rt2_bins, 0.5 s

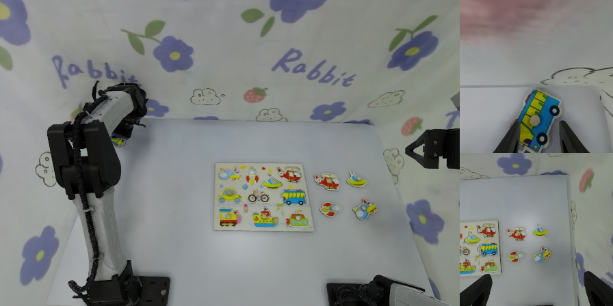R 277 -356 303, 47 -1 -88, -2 -100 0, 94. L 477 475 46, 2 72 -70, 100 1 3, 40. Camera 56 50 678, 48 1 -88, 3 -100 0

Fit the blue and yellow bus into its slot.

0 128 128 128 128 128 128 1 127 128 127 128 128 128 145
